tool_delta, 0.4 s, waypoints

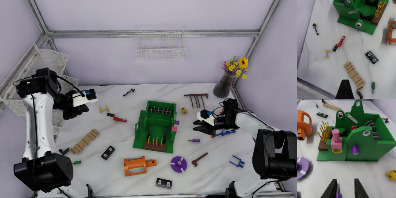R 239 746 444, -84 51 17, 16 -7 98, 25. L -261 584 427, 42 84 34, 29 23 -93, 0. Camera 878, 0 77 64, 100 0 0

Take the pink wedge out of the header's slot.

R541485519502526508501 L500500500500500500500
